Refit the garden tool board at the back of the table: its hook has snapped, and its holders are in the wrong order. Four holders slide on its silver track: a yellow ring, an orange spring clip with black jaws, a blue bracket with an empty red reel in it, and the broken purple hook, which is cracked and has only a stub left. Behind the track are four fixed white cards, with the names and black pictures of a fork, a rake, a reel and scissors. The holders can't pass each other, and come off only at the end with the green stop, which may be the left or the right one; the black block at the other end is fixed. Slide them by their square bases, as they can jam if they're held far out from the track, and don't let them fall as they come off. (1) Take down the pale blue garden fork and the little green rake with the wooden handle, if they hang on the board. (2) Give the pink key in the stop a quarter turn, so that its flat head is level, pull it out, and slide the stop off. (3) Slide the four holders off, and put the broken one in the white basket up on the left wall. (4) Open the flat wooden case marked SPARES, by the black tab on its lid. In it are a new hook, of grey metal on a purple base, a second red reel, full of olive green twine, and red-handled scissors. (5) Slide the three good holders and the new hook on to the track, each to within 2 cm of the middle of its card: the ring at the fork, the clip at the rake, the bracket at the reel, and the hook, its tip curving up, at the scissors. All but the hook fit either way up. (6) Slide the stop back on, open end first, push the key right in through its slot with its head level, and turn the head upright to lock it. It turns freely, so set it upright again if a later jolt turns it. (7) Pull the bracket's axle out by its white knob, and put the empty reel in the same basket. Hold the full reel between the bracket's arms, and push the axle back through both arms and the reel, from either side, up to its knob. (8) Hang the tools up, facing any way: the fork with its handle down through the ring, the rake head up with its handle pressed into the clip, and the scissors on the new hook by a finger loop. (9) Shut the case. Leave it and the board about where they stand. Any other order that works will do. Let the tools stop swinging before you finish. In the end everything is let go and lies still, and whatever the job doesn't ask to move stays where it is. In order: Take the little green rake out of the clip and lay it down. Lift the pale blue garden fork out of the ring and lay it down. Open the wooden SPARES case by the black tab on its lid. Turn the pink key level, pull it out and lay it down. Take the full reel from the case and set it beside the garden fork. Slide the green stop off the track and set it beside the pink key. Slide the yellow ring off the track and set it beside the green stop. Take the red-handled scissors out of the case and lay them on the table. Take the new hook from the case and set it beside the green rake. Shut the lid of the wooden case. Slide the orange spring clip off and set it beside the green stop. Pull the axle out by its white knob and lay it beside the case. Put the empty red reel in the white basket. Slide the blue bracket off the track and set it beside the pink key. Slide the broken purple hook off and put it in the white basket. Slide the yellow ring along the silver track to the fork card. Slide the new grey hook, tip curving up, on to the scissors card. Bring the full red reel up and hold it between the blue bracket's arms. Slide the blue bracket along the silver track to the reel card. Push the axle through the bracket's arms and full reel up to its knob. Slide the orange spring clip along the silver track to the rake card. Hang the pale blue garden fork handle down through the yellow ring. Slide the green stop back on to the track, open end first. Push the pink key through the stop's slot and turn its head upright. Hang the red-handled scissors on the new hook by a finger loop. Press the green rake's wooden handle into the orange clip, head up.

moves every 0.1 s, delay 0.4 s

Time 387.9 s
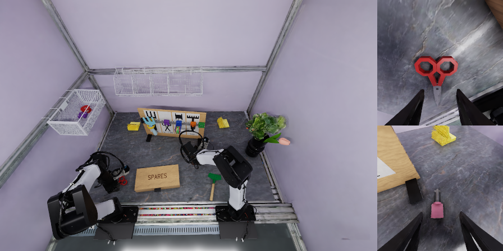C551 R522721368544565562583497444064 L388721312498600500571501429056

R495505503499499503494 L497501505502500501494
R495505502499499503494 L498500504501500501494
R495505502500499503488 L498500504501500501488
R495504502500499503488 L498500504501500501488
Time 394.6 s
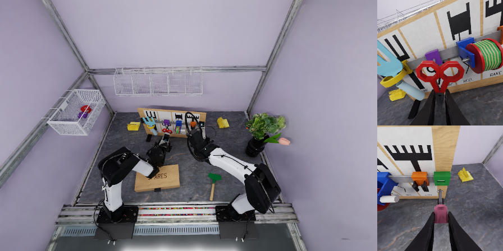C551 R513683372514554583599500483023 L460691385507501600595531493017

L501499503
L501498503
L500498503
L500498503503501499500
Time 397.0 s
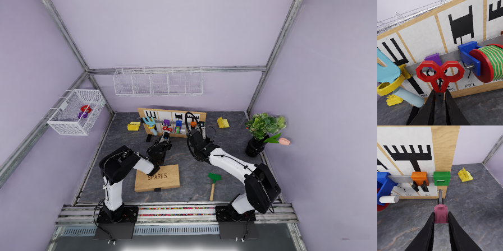C551 R514683372515554583598500482023 L460690389508499600595531492017

R498498506
R497498504
R497497502
R498498502
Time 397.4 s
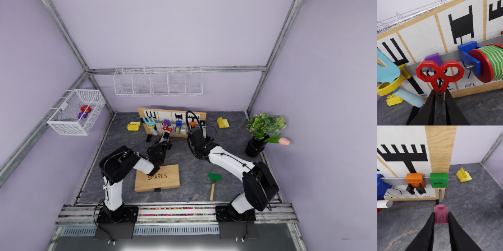C551 R515684374517555582598499481023 L460690389508499600595531492017

R497497502
R498498502
R498498502
R499499501
hold
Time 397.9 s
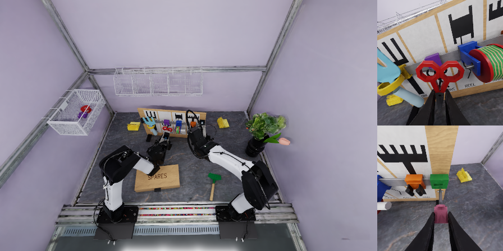C551 R515684375517555582598498481023 L460690389508499600595531492017

hold
hold
hold
R500501500
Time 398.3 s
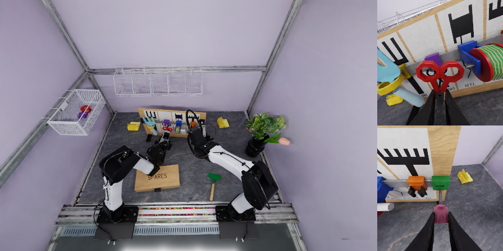C551 R514684375516554583598499482023 L460690388508499600595531492017

R500501501
hold
hold
hold
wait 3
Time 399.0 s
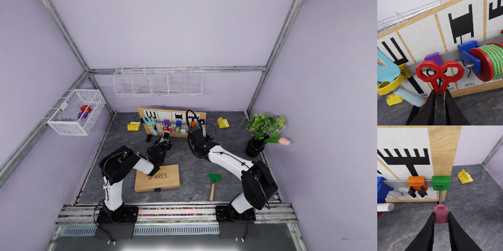C551 R514684376516554583598499482023 L460690388508499600595531492017

R500499503
R501499505
R501499507
R501499507
R499499507
R499499507
R500500505
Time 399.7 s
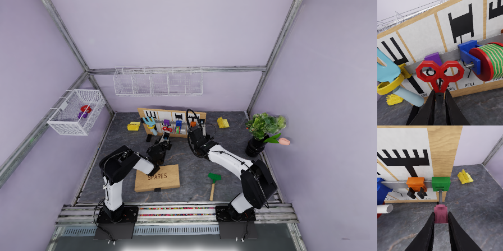C551 R514684376516554583598499482023 L460690388508499600595531492017

R500501503
R499501501
hold
hold
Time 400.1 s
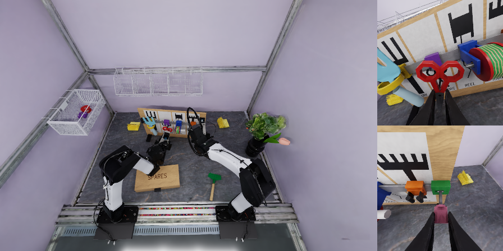C551 R515683379516554583598499481023 L460690388509499600595531492017

hold
R500501504
R501501509
R501500512
R501501511
R500501509
R501502508
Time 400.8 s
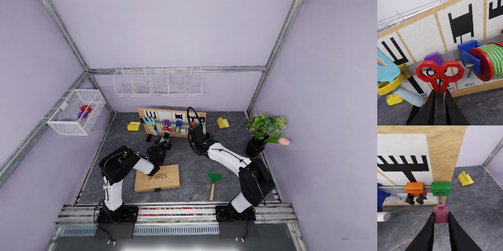C551 R515683380516554583598499482023 L460690388508499600595531492017

R502501509
R502502508
R502502506
R501502503
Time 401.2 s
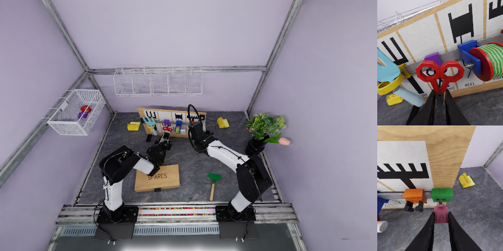C551 R515683384516554583598500482023 L460690388508499600595531492017

R501502501
R501502500
R501502500
R501502500
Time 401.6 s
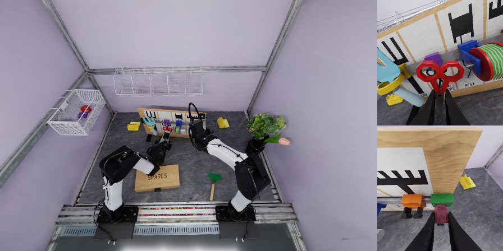C551 R515683386515554583598500482023 L460690388508499600595531492017

R501502500
R501502500
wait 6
R501502500500500508500
R500503499501499516500
R500503499502499524500
R500503499503499528500
R498504498503499530500
R498504498503500530500
R498503498503500530500
R498504498503500530500
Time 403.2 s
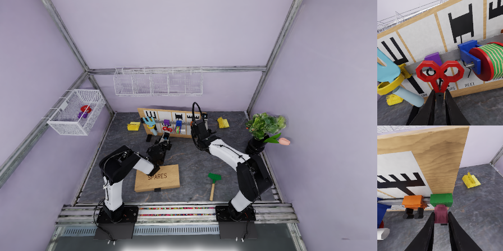C551 R515683386508555583598512483023 L460690388508499600595531492017

R497503498503500530500
R498503498502500531500
R498503498502500531500
R497503498502499531500
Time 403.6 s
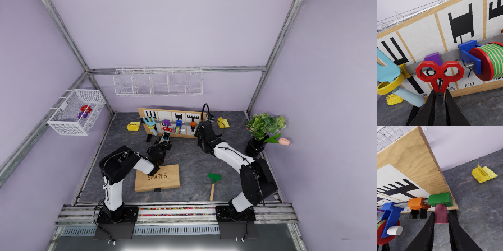C551 R514682386492552585591539484023 L460690388508499600595531492017

R497503498503499530500
R497503497502499530500
R497502497502499530500
R497502497502499530500
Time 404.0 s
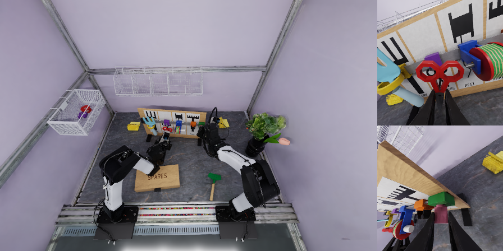C551 R513680387478545587576564486023 L460690388508499600595531492017

R497502497502500530500
R497502497502500530500
R497502497502500530500
R497502497502499530500
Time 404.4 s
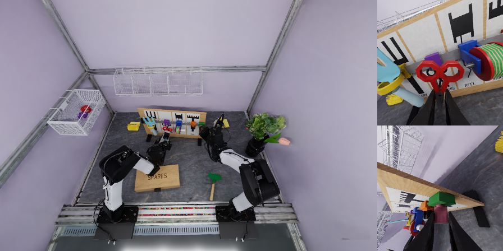C551 R513679387468536588557581488023 L460690388508499600595531492017

R497501496501499530500
R497501495501499530500
R497501495500499522500
R498501495499499514500
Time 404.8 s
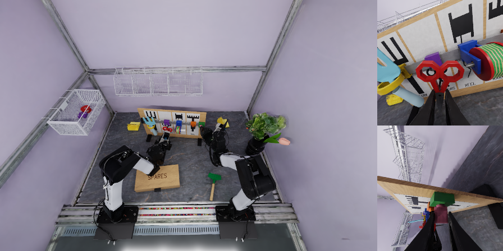C551 R513677387459520589529595492023 L460690388508499600595531492017

R497501495498499507500
R497502495498499504500
R497502495
R497502495
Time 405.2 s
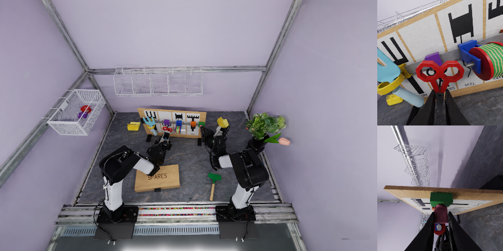C551 R513676387455507589505600495023 L460690388508499600595531492017

R498503495
R499503496
R500502497
R500502498
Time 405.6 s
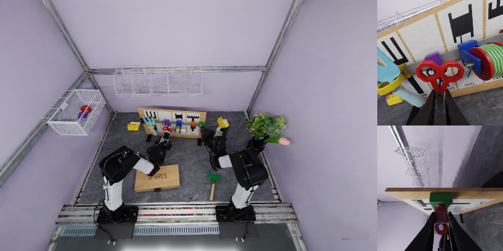C551 R513676387455506589501600494023 L460690388508499600595531492017

R500502499
R500502499
R500502499
R500502499
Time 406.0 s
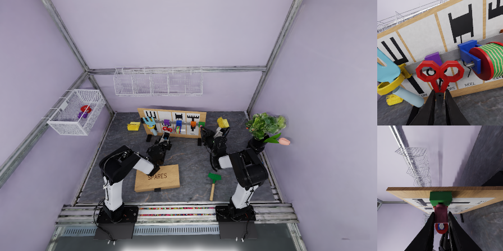C551 R513676386455505589500600494023 L460690388508499600595531492017

R500502499
R500502499
R500502500
R500502500
R500502500
R500502500 L501499504499499501500
R500502500 L501499508498498501500
R500502500 L502498512497497500500
R500502500 L502495514498497499500
R500502500 L501495512499497499500
R500502500 L499498511
R500502499 L498500511
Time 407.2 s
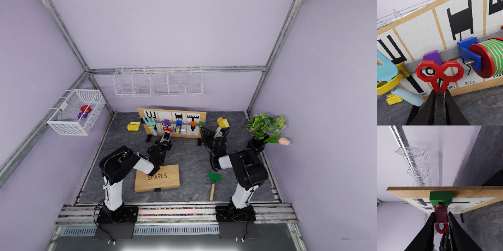C551 R513676386455505589500600494023 L460691389508501600594532492017

R500502500 L498501513
R500502500 L498500512
R500502500 L498497510
R500502500 L499494507
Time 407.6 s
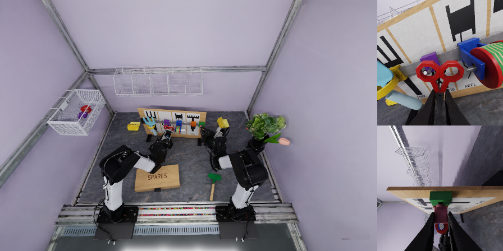C551 R513676386455505589500600494023 L461691391507503600594533492017

R500502500 L500493506
R500502499 L500493505
R500502500 L500493505
R500502500 L500493505
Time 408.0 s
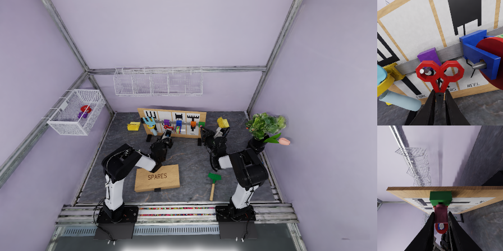C551 R513676386455505589500600494023 L460693393506504600594533493017

R500502500 L500494505
R500502500 L500497503
R500502500
R500502500
R500502500
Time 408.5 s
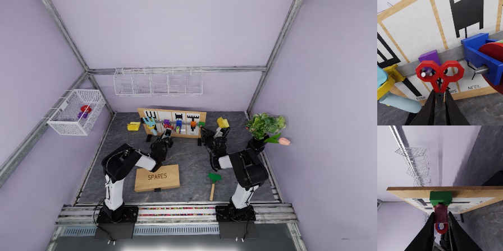C551 R513675386455505589500600494023 L460692394505503600594532494017

R500502500
R500502500
R500501500 L500502504
R500500500 L501504508
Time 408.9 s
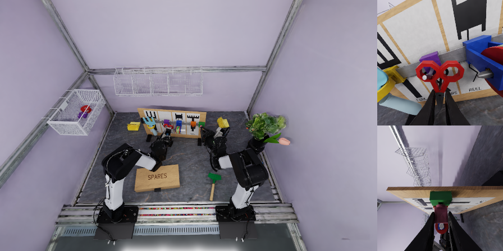C551 R513675386455505589500600494023 L460692395505502600595532495017

R500500500500500500540 L501505511
R500501499500500500540 L502504511
R500495501502500500525 L503504507
R499486503505500501500 L503506503
R499482503507500502500 L503505500
R499482503507500502500 L502501500
R503482494507500502500 L502497500
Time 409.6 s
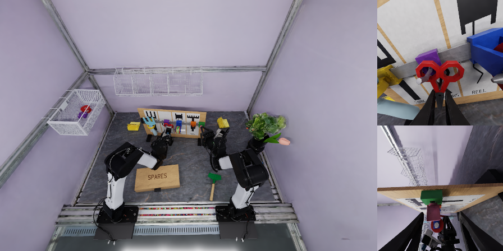C551 R513680385455511589501599488062 L460693398504503600595532496017

R508486484506500501500 L502498500
R513492471502498498500 L502497500
R517499461499497496500 L502497500
R513501469498497495500 L501497500
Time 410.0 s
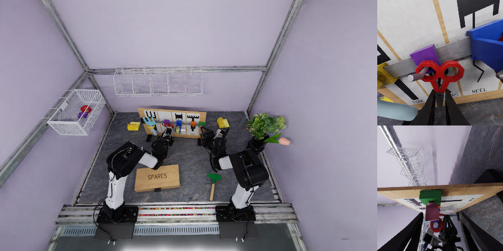C551 R513679385455511589501599489064 L460695398504503600595532495017

R508511472492494490500 L501498500
R503521472486492485500 L501498500
R503528467482490481500
R503535463479489478500
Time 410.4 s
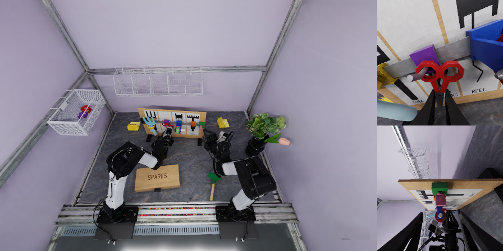C551 R517675377455507589501600493064 L461695398504503600595532495017

R503543462476488477500
R504546461474488476500
R504541461475488477500
R504536460476488477500
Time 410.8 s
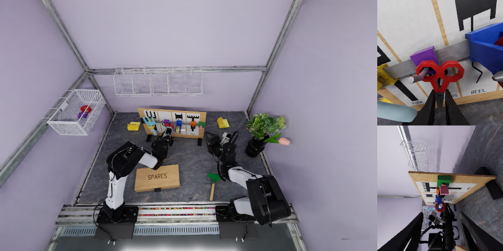C551 R519673368451516586513599489064 L461695398505502600595532495017

R505535458476488477500
R506534457476488477500
R507532455477488478500
R507530454477488478500
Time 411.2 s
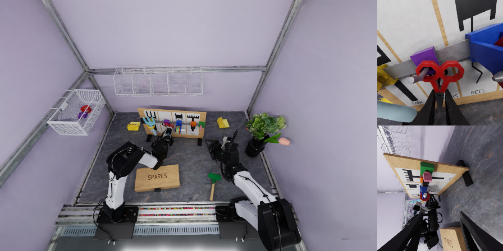C551 R520680358450541576535590474064 L461695398505502600595532495017

R507528453478488478500
R509525454478489478500
R511524454479489477500
R512522454479490477500
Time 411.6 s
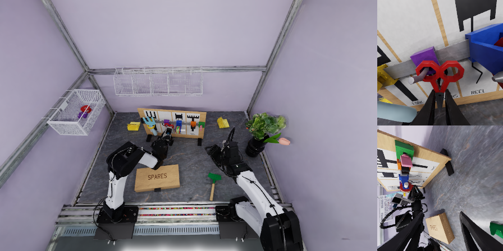C551 R521687347453564561555575463064 L461695398505502600595532495017

R513523454479490477500
R514523454479491477500
R516521454479491477500
R516519455480491476500
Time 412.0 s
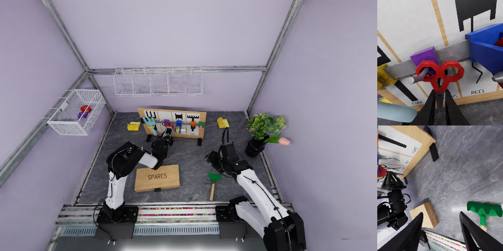C551 R522692335461582543573556460064 L461695398505502600595532495017

R517517456480491476500
R518516457481492477500
R517511467485496482500
R517511471487498484500
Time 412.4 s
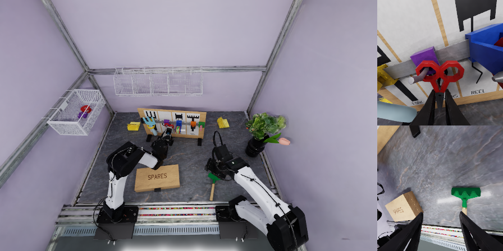C551 R524698323475594524586533462064 L461695398505502600595532495017

R515510475488499486500
R513511476489498486500
R513509479490499488500
R512510484492500491500
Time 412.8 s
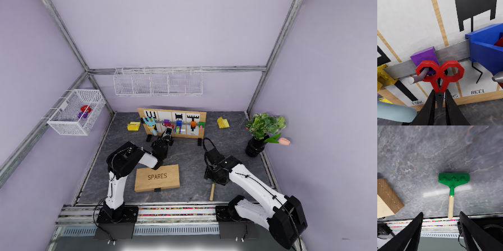C551 R526702312491599509594511469064 L461695398505502600595532495017

R512511487493502493500
R512513488494502493500
R511515489494502494500
R510515490495502494500
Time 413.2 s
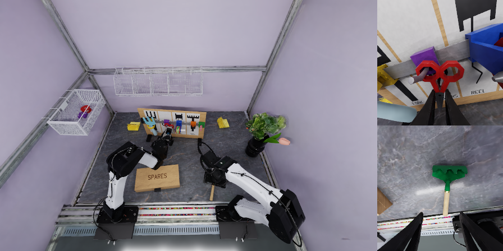C551 R527705308499600503596502472064 L461695398505502600595532495017

R509514491495501495500
R509511491496501495500
R508508491496501495500
R508506491496501495500
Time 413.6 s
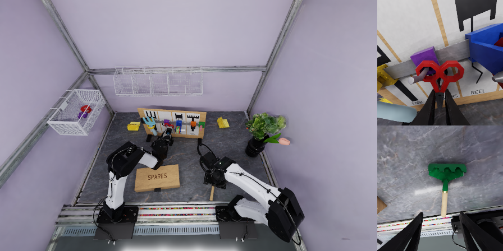C551 R528707307501600501596499472064 L461695398505502600595532495017

R509505491495502495500
R510505491495502495500
R510505490495502495500
R510504491495502496500
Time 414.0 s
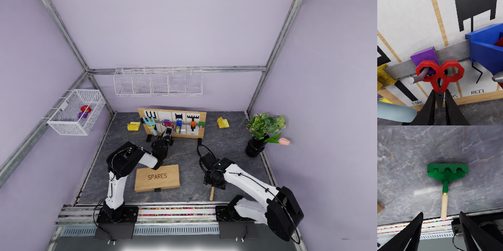C551 R527709307501600501596499472064 L461695398505502600595532495017

R508503492496501496500
R505502495497501498500
R503501497
R502500498
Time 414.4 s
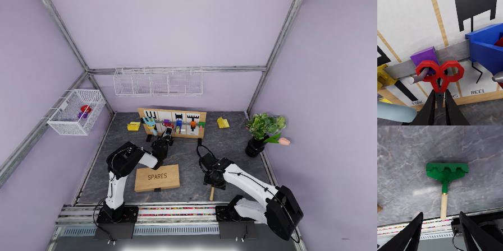C551 R528709307503600500596498472064 L461695398505502600595532495017

hold
hold
hold
hold
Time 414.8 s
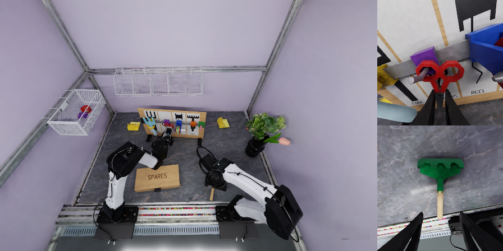C551 R530710305505600497596494472064 L461695398505502600595532495017

R498510500 L500500500500500500524
R498521499500500500500 L500500500500500500524
R497527500 L499500489500500500515
R495525504 L498500480
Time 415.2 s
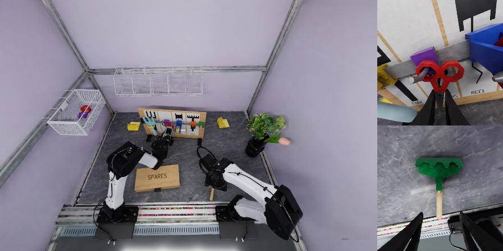C551 R530710305506600497596494471064 L461695398505502600595532495017

R492519508503500502500 L496500474
R491512509504500503500 L497496478
R492506508504500503500 L496486482503499498500
R493502506503500502500 L495483485503498497500
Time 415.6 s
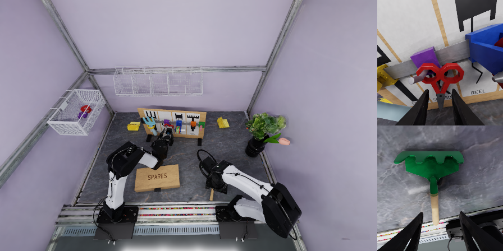C551 R532716303508599494595490471064 L461695398505503600595532494040

R494501505 L494485484503498498500
R495500504 L495487485502498498500
R496500503 L495489486502499498500
R496500503 L495490486502499498500
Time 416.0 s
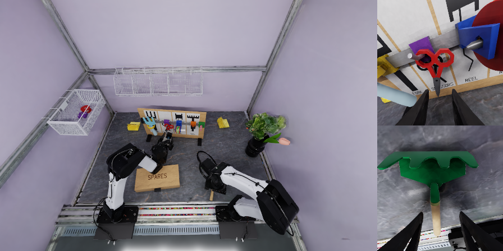C551 R531720304507600495595492470064 L461698392506505600594534492040

R497500502 L495489486502499498500
R498500502 L495489487502499498500
R499499502501500501494 L496488490502499498500
R500499501501500501494 L495489493502498498500
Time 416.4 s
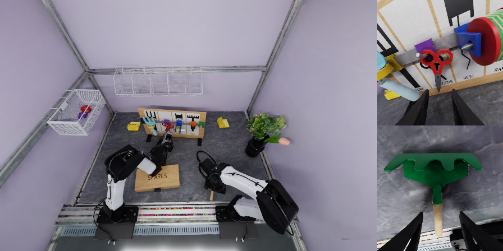C551 R530720304506600496595493470064 L461697388506505600594533493040

R500499501500500500488 L496490495502499498500
R500499501500500500488 L496491495502499498500
R500499501500500500488 L496491495
R500499501500500500488 L496491495
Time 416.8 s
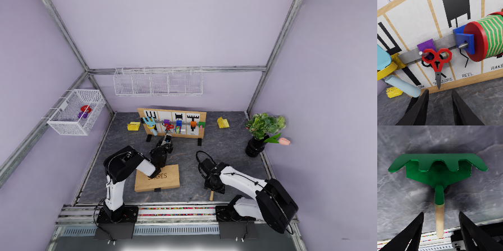C551 R529720305506600496595493470060 L460697386506505600594533493040

R500499501500500500488 L497492496
R500499500500500500488 L498494498
R500499500500500500488 L499498499
R500499500500499500488
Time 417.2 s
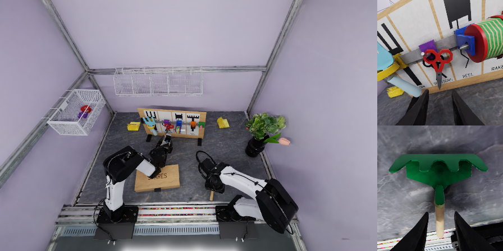C551 R529720305506600497595493470042 L460696386505504600594533494040

R500499500500500500488
R500499500500500500488
R500499500500500500491
R500499500500500500492
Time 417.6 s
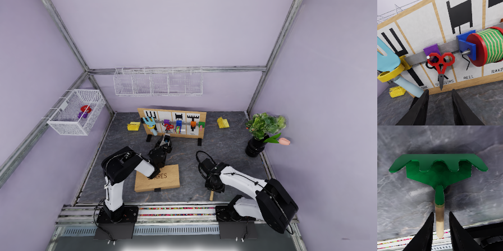C551 R529720305506600497595493470024 L459694385505502600595532495040

R500499500500500500495
R500500500500500500495
R500500500500500500504
hold
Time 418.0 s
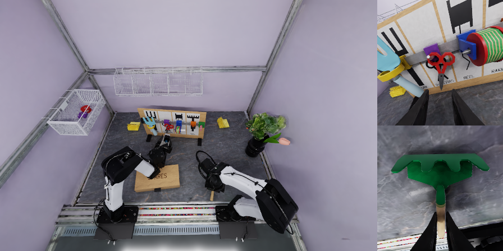C551 R529720305506600497595493470015 L459694385505503600595532495040

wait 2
R500489500
R500479500
R499462503502500500500
R500451503503499499500
R498458510508499497500
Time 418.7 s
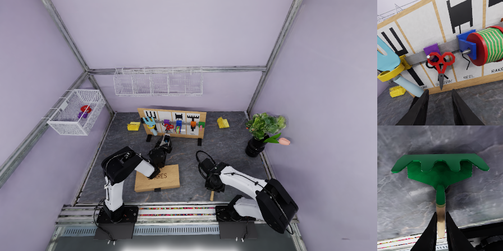C551 R529720305506600496595493470015 L459694385505503600595532495040

R497469516513499494500
R496482522517499492500
R494485530521500492500
R490484538524501493500
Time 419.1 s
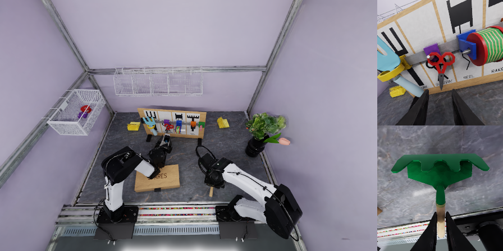C551 R527708308503600502595498470015 L459694385505503600595532495040

R487482543526501495500
R484480546528501496500
R483479547530501497500
R482478547530501497500
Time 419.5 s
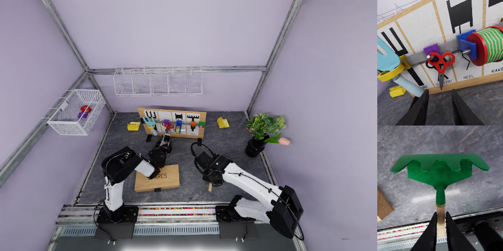C551 R525701313509598518596496474015 L459694385505503600595532495040

R482477548531501497500
R481474549531500497500
R480472549532500497500
R480471549532499497500
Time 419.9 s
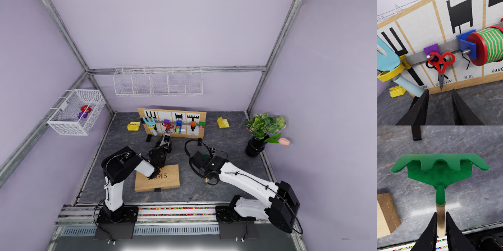C551 R522698324514591540597496475015 L459694385505503600595532495040

R479471548532499498500
R480471547532499498500
R481473545532499497500
R482474544531499496500
